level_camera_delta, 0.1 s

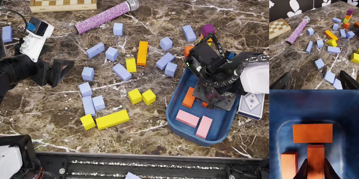R 215 670 361, 13 93 33, 89 3 -45, 28. L -203 550 416, 53 51 68, 79 0 -61, 84. Camera 702, 0 87 50, 100 0 0

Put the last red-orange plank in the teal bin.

R501508497497499498488 L500500500500500500499
